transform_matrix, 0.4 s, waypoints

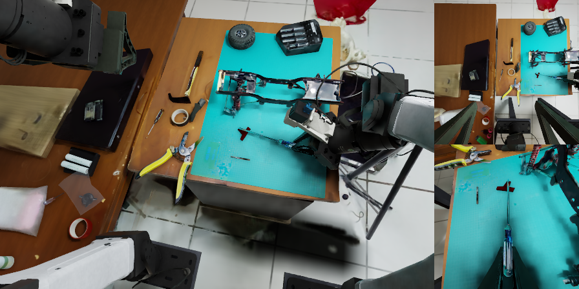R 304 -82 15, 6 68 -74, 98 -18 -8, 14. L 271 238 301, 46 2 -89, 2 -100 -1, 92. Camera 62 -2 559, 36 17 -92, 21 -97 -10
right matrix: 0.185 0.981 0.060 0.304 0.716 -0.176 0.675 -0.082 0.673 -0.082 -0.735 0.015; gripper: 0.014
left matrix: 0.888 0.023 0.459 0.271 0.016 -1.000 0.018 0.238 0.459 -0.009 -0.888 0.301; gripper: 0.092

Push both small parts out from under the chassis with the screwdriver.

right matrix: 0.007 1.000 -0.007 0.309 0.778 -0.001 0.629 -0.091 0.629 -0.010 -0.778 0.013; gripper: 0.000
left matrix: 0.888 0.023 0.459 0.271 0.016 -1.000 0.018 0.238 0.459 -0.008 -0.888 0.301
